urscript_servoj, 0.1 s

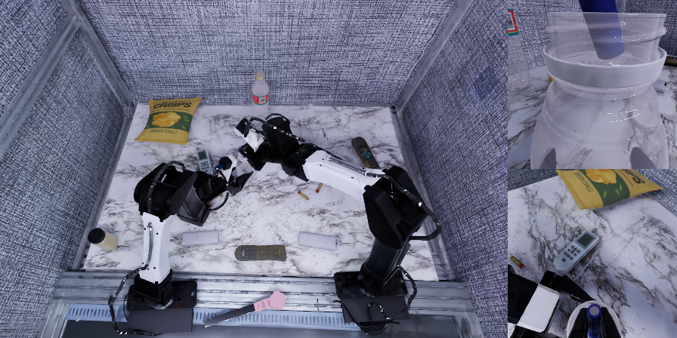R joints 37 104 73 -3 -15 -9, 392 45 178, 50 68 -54, 81 -59 0, 9. L joints -23 130 38 87 31 3, 390 50 64, 59 -80 -8, -81 -59 0, 53. Camera -100 20 882, 51 0 -86, -5 -100 -3
servoj([0.6495, 1.8202, 1.2800, -0.0496, -0.2566, -0.1505]) # right
rq_move(230) # right
servoj([-0.3934, 2.2636, 0.6644, 1.5125, 0.5448, 0.0593]) # left
rq_move(109) # left

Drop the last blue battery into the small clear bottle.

servoj([0.6495, 1.8202, 1.2800, -0.0506, -0.2566, -0.1505]) # right
rq_move(189) # right
rq_move(136) # left
